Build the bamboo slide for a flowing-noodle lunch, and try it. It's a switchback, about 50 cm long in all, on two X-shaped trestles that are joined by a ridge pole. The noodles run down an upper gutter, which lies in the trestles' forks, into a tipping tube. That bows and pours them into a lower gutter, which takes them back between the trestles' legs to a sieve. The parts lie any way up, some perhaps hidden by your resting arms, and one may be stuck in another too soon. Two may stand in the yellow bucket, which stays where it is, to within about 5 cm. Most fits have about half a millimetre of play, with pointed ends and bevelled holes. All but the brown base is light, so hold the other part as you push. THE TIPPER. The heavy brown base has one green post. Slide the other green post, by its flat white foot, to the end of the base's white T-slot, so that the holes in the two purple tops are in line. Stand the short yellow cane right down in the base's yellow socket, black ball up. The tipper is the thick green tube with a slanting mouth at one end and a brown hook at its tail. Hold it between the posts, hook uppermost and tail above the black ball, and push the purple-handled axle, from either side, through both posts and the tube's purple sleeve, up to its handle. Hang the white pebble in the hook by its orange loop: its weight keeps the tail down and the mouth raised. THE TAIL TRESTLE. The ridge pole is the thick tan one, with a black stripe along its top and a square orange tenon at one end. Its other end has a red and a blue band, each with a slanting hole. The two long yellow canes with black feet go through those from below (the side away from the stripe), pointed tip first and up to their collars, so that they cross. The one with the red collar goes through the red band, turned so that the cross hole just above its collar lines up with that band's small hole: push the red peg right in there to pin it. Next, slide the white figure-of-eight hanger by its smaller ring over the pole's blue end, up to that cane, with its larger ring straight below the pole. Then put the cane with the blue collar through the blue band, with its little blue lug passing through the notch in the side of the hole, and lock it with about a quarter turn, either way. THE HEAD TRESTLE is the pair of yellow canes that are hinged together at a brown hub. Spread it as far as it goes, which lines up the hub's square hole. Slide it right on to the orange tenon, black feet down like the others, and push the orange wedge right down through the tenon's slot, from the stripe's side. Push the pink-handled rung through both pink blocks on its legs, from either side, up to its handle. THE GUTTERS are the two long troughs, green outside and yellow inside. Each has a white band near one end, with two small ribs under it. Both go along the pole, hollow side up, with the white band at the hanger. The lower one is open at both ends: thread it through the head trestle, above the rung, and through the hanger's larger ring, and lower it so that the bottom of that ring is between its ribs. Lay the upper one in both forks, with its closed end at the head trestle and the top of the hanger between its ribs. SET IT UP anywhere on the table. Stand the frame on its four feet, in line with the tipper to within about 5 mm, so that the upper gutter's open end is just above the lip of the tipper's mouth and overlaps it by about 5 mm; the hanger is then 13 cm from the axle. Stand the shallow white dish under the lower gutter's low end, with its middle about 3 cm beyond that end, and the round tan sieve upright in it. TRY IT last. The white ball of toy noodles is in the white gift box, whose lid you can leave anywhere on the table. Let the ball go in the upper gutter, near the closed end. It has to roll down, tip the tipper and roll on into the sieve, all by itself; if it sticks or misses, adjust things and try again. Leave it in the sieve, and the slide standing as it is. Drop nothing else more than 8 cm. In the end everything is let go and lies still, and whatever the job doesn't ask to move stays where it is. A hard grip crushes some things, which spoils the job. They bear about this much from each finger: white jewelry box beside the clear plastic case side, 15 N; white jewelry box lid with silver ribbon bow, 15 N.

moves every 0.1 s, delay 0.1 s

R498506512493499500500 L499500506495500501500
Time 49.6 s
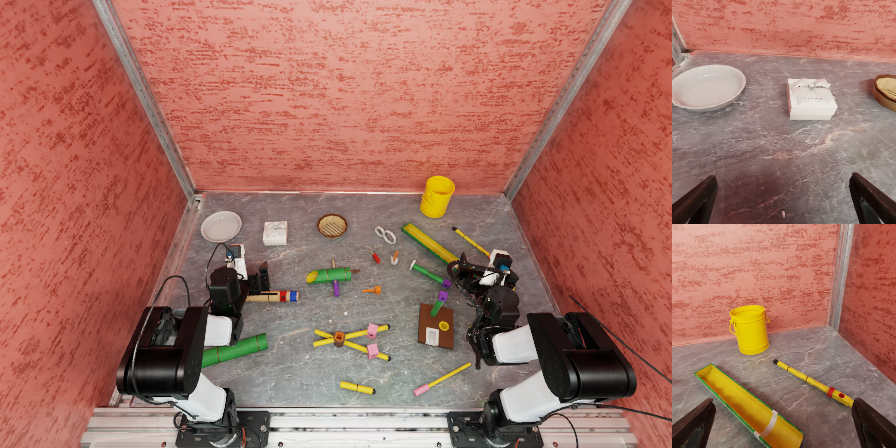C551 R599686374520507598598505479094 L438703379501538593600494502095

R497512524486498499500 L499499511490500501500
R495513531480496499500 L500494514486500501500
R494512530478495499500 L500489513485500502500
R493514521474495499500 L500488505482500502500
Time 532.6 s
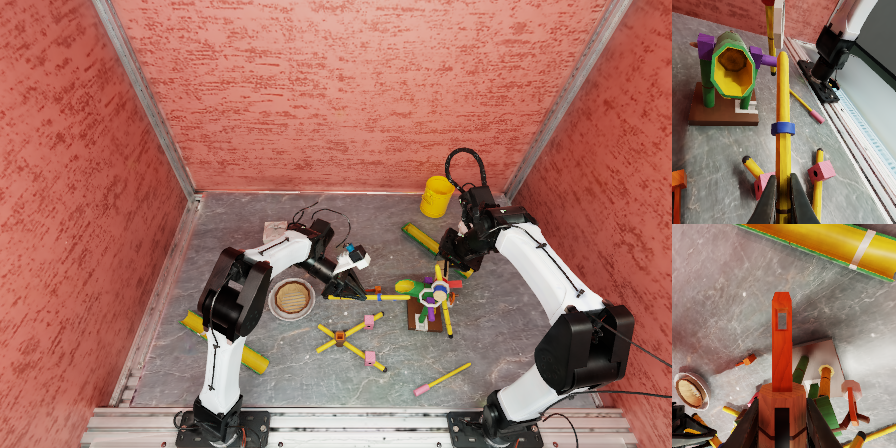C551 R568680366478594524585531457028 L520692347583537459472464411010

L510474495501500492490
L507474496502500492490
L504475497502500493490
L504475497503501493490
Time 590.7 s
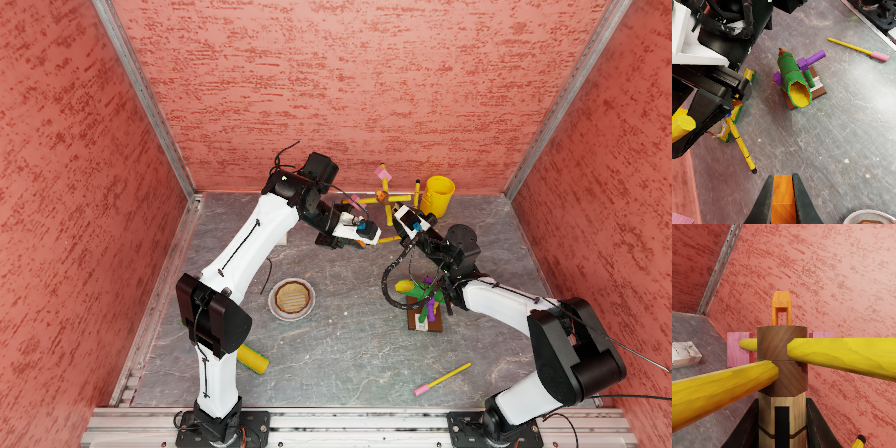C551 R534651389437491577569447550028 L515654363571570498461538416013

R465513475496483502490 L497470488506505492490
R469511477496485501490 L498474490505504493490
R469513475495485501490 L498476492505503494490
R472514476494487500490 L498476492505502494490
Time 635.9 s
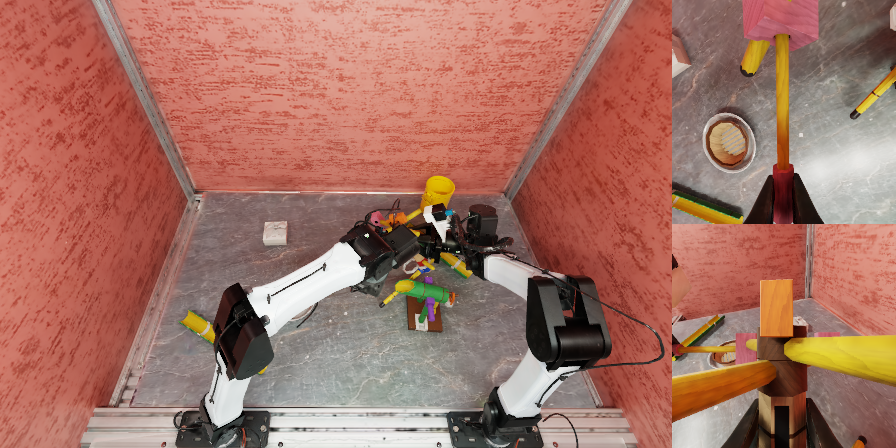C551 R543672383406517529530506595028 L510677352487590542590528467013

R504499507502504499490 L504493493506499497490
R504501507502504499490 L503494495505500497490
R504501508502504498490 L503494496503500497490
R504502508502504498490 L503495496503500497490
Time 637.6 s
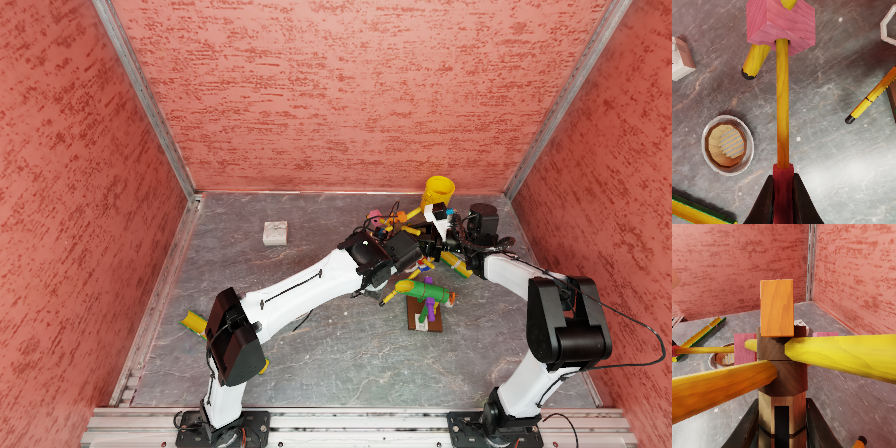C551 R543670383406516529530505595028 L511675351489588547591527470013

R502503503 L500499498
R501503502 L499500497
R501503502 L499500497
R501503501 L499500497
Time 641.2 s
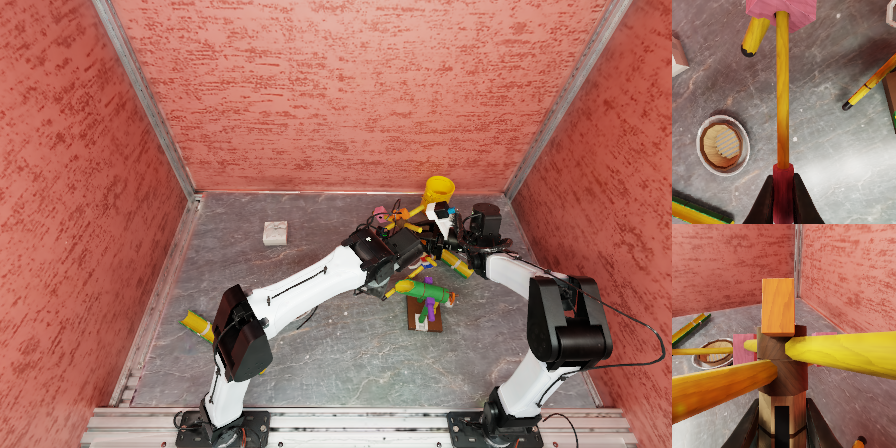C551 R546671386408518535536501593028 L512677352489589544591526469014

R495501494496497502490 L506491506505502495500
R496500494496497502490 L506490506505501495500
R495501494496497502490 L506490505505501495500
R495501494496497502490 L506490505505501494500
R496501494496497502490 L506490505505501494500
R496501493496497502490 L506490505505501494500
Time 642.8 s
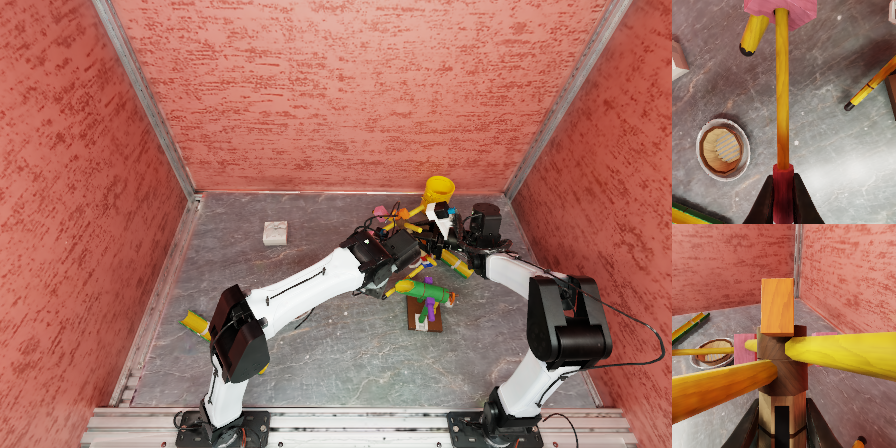C551 R546671386408518536536499593028 L512678353490588545591527469014

R496501493495497502490 L500493496501503499500
R496501494496497502490 L501493496501503499500
R496501494496497502490 L501493496501503499500
R496501494496497502490 L501493496501503499500
R496501494496497502490 L501493496501503499500
R496501494496497502490 L500493493501503498490
R496501494496497502490 L500493491501503498490
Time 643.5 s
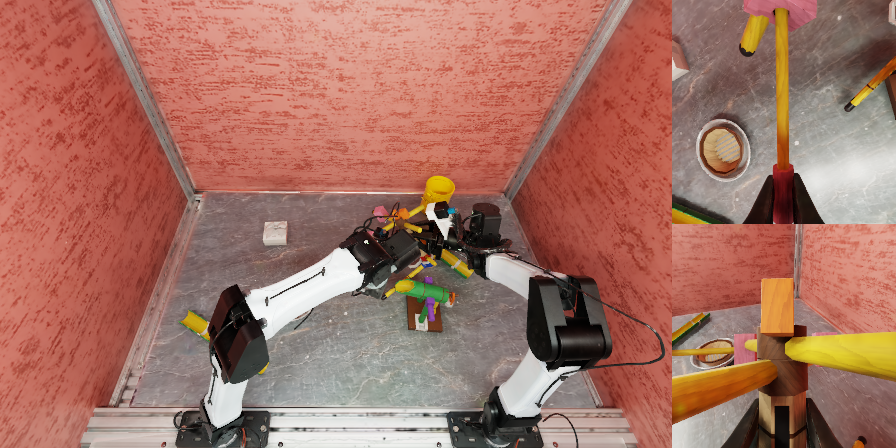C551 R546671386408518535536500593028 L512678353490588546591527469014

R496501494496497502490 L499494489501503498490
R497501494496498501490 L499494487501503498490
R498501495496498501490 L499494489501503498524
R499501496497499501490 L501495491501503499524
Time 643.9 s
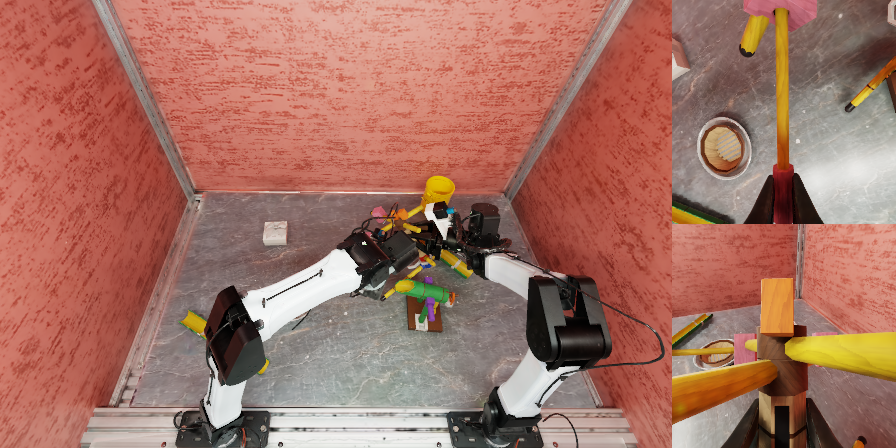C551 R545671386407517534534501594028 L511678352490588546591526469015

R500501498 L500495492500503499518
R510503511501508498490 L493498486497503503500
R515504517503511496490 L489500483496503505500
R514505517503511496490 L487501482495503506500
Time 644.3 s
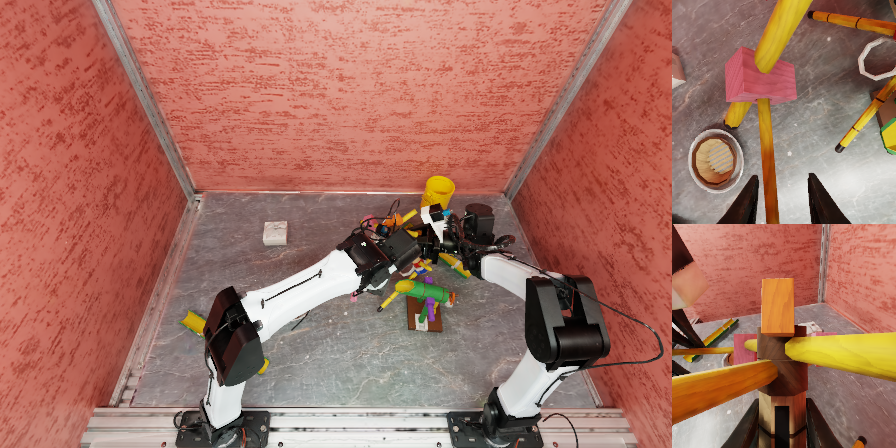C551 R540670380404515522524508597028 L514677355496586551593522470036

R510504515504510496490 L487501482495503506500
R506504512503508496490 L487500485495502505500
R504503509503506497490 L489501490496501504500
R503500507503504498490 L493503493497501503500
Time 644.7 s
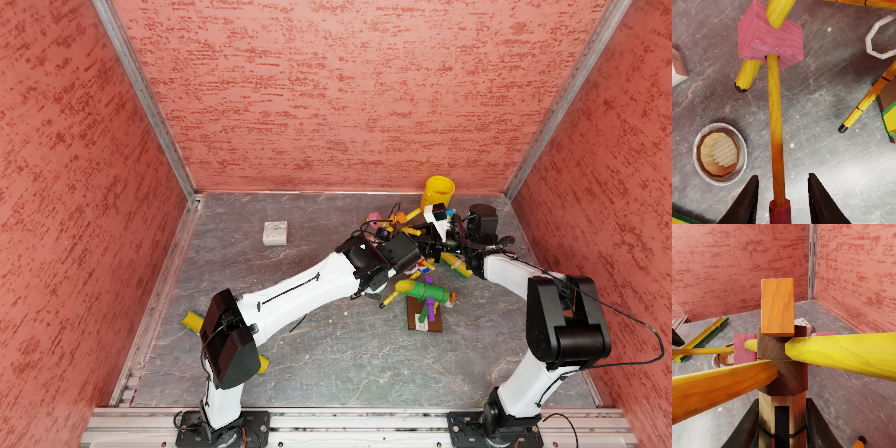C551 R543671383405516528530507595028 L512676352494587549592524468036

R502500504502503499490 L497504496497500502500
R501499502 L499503498
R500498501 L502502499
R500496500 L503501501
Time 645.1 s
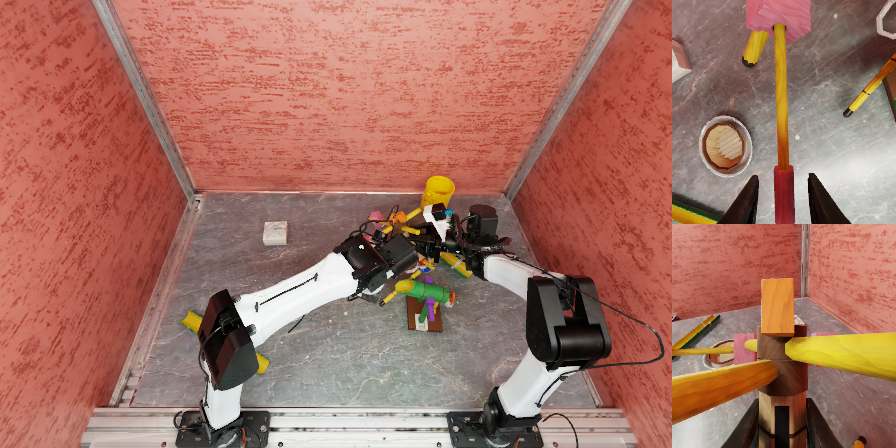C551 R544672384407518532533505594028 L510676350492588547591526467036

R500496500 L503501501
R499497500 L503500502
R499497499 L503500502
R500498499 L502500502
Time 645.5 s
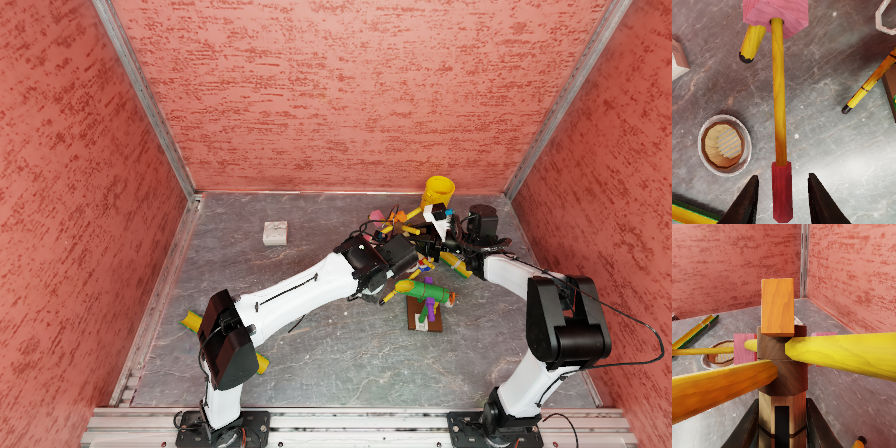C551 R544672384407517532533504594028 L510677350492588546591526467036

R500498499 L502500502
L502501502
L502501502
L502501501
L501502501
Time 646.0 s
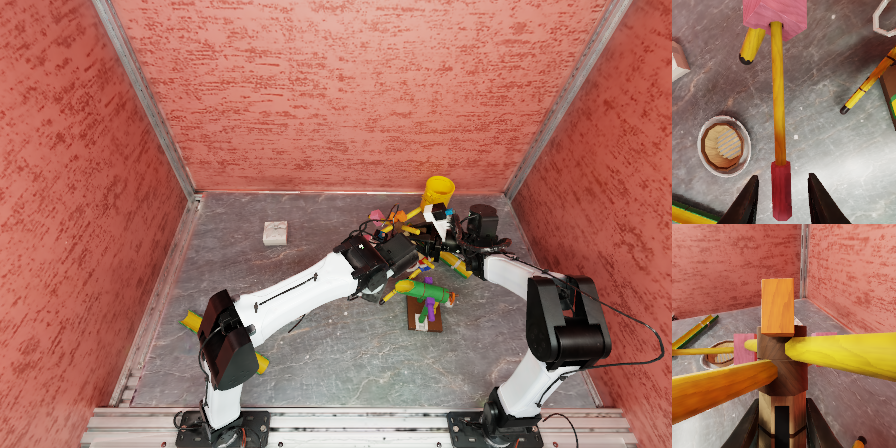C551 R544672384407517532533504594028 L511676350493588547591525467036

L501502501
L501502501
hold
hold
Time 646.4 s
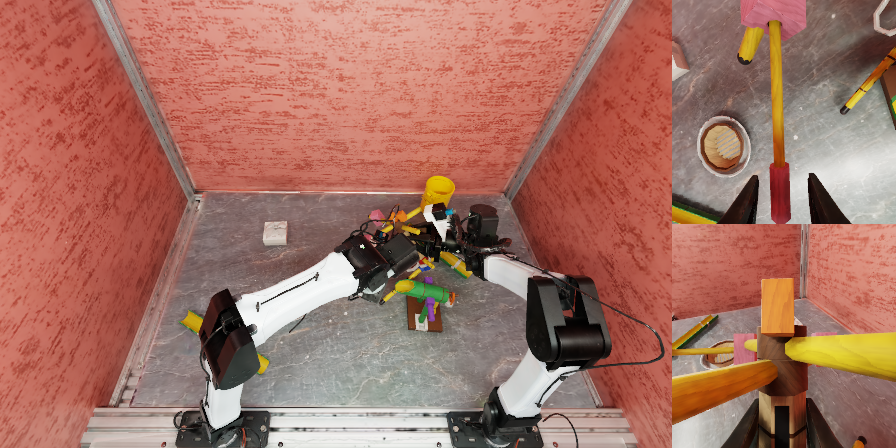C551 R544672384407517532533504594028 L511677350492588546591526467036

hold
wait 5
L500500500506502498500
L500500500512503496500
L498500499516503494500
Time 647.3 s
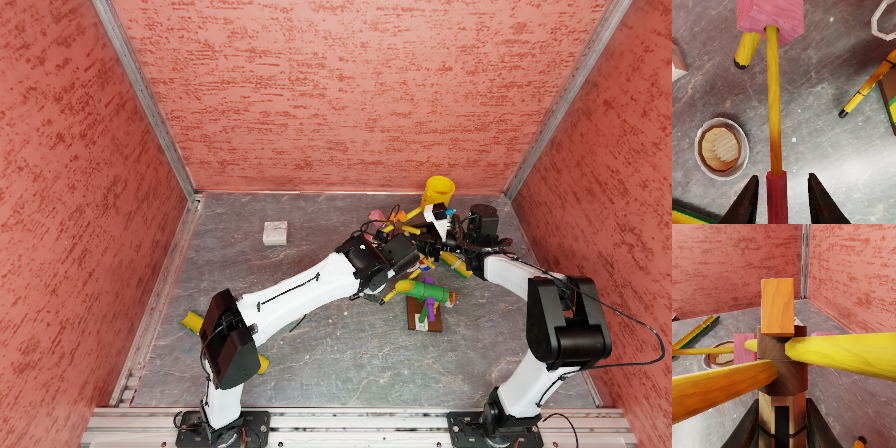C551 R544672384407517532533504594028 L512678350493588548591525467036

L499491501520504492500
L501483505522504490500
L502483507523504490500
L501485507523504491500
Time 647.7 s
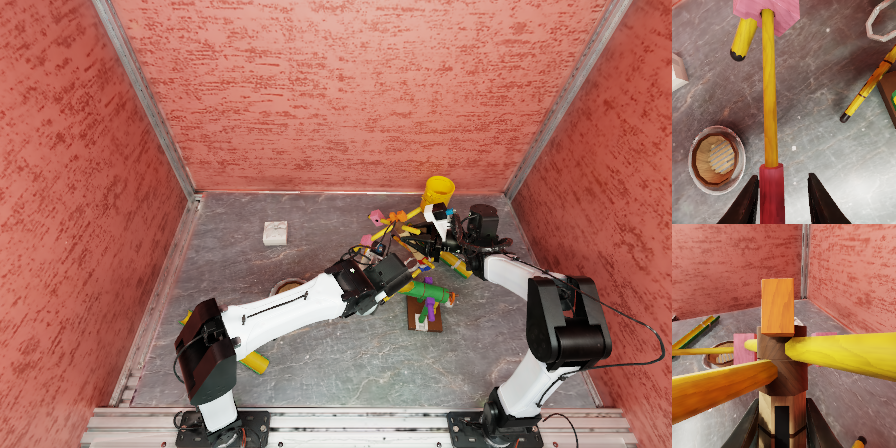C551 R544672384407517532533504594028 L511680349499580559591525467036

L501487506523504491500
L501486506523503491500
L502484506524503490500
L502483506524503490500
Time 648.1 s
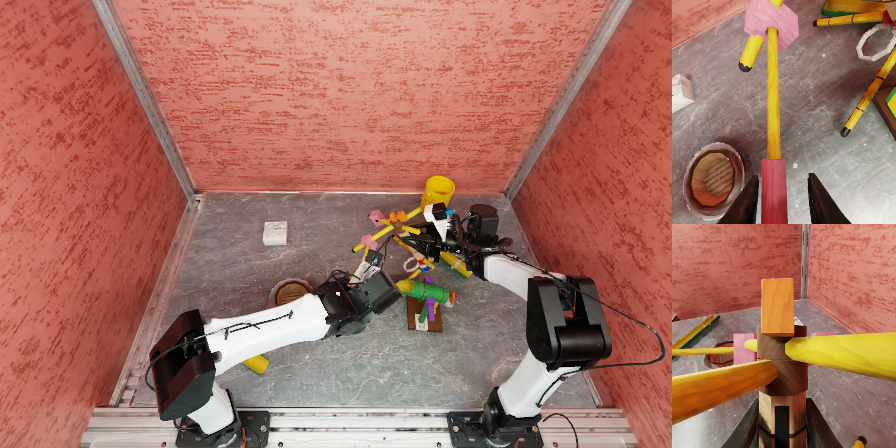C551 R544672384407517532533504594028 L510681349507569572591525467036

L501483505524503490500
L501482505524503490500
L502481505524503489500
L502480504524503489500
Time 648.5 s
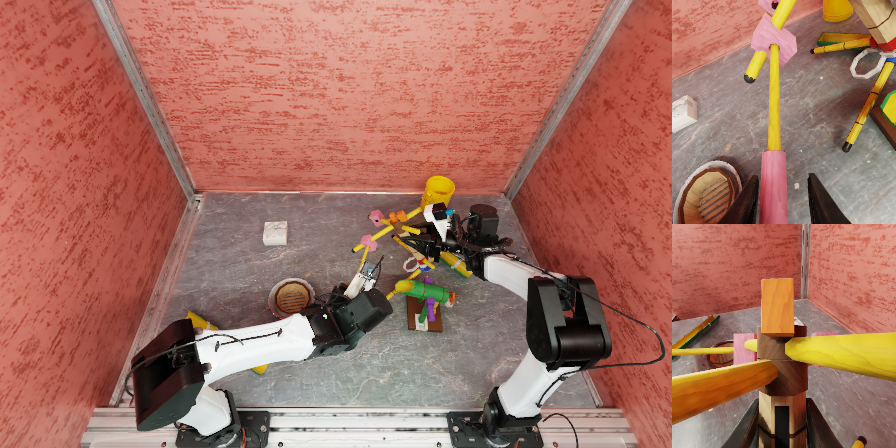C551 R544672384407517532533504594028 L510682350514553583591525468036

L502479504523503489500
L501478503523503488500
L501477502524503488500
L500476501519502489500
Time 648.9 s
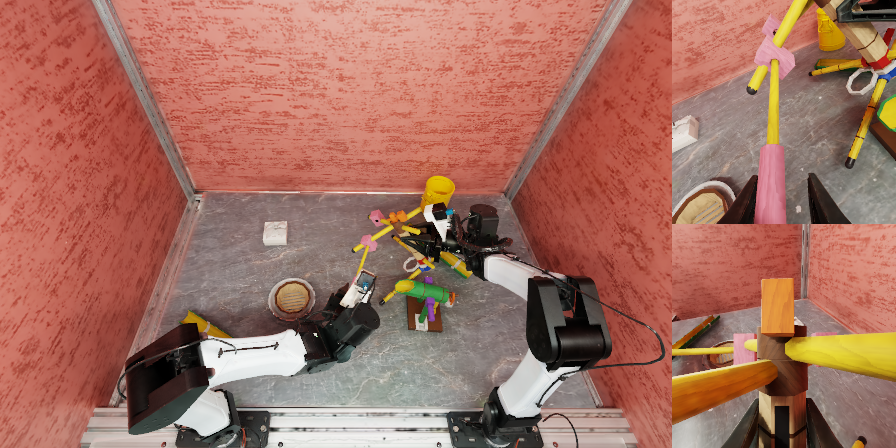C551 R544672384407517532533504594028 L510683351521537591591526468036

L501476501513501491500
L501478501509500493500
L499485500506499496500
L497490499504499498500
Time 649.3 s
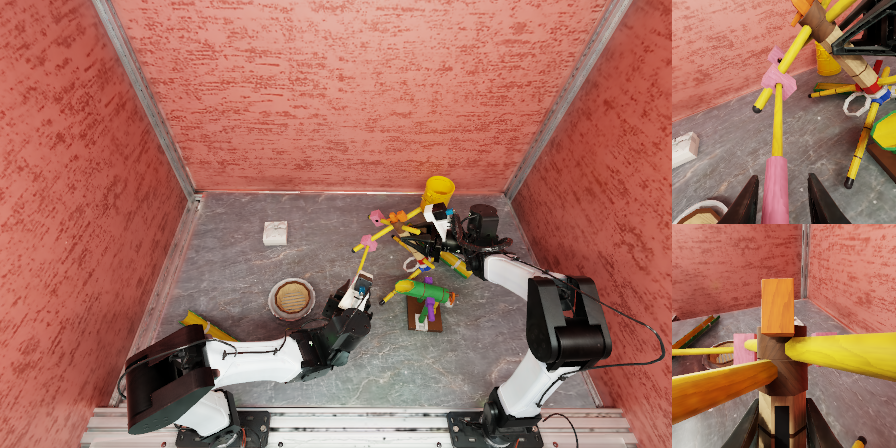C551 R544672384407517532533504594028 L511679351524525594593523470036

L497493498503500499500
L497496498
L497497498
L498497499
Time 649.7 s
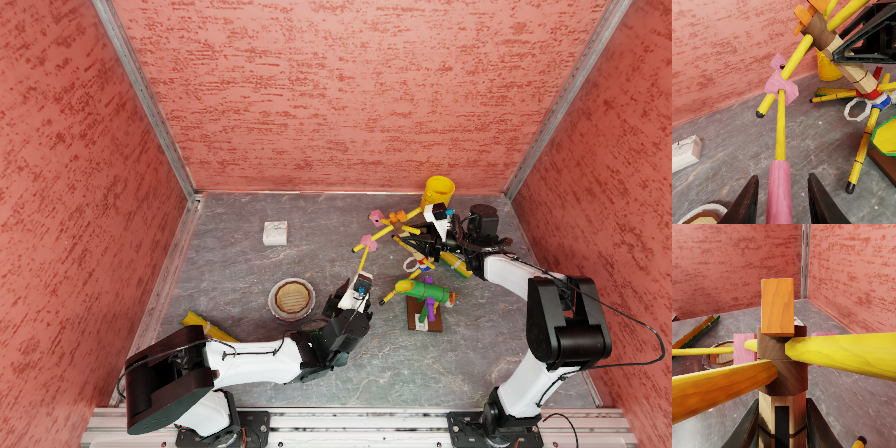C551 R544672384407517532533504594028 L511678351524523594593523471036

L499497500
L500499500
hold
hold
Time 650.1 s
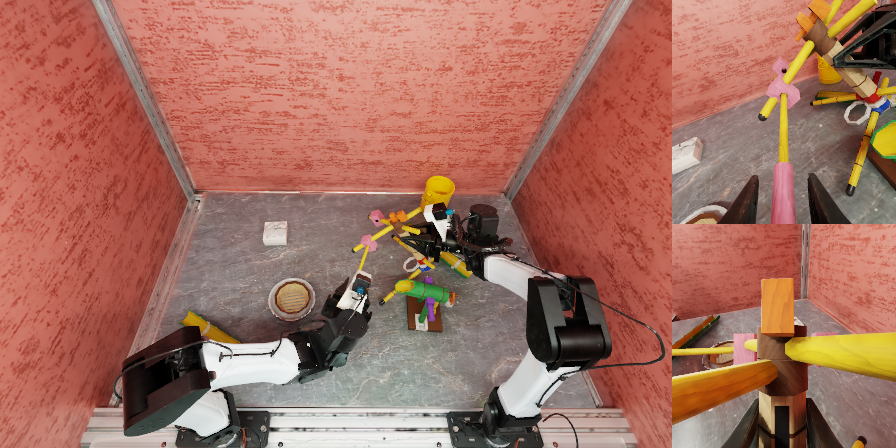C551 R544672384407517532533504594028 L511677351525521595593522471036

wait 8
L500501500499500500495
L500501500499500500495
L500501500500500500495
L501500500500500499495
L501499500500500499495
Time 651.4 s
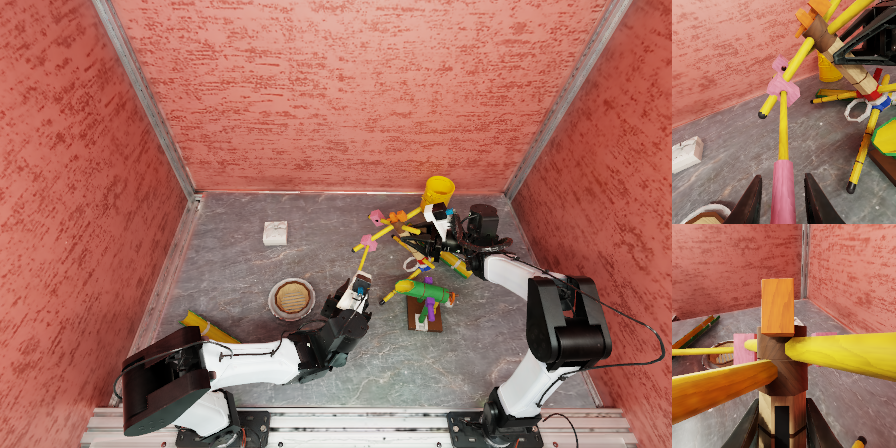C551 R544672384407517532533504594028 L511677351524522594593523471030

L501499500500500499495
L501499500500500499495
L501499500500500499495
L501499500500500500495
